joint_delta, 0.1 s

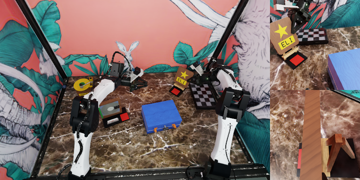R joints -17 140 128 -58 -49 -47, 547 -341 120, 43 65 -63, 68 -68 -25, 8. L joints -20 129 108 -18 67 41, 455 -31 209, -4 -97 -23, -100 6 -6, 19. Camera -86 54 827, 63 -3 -78, -6 -100 -1

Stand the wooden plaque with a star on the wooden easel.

R501498493507504502492 L500500500500500500499
